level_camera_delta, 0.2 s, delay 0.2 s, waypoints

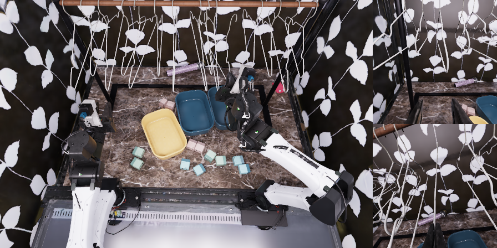R 148 559 502, -5 -2 100, 96 28 5, 3. L -288 620 423, 2 -4 100, 100 -1 -2, 36. Camera 961, 0 87 49, 100 0 0

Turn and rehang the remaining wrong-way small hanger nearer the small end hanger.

R504563443502472538497 L511502500500510490501
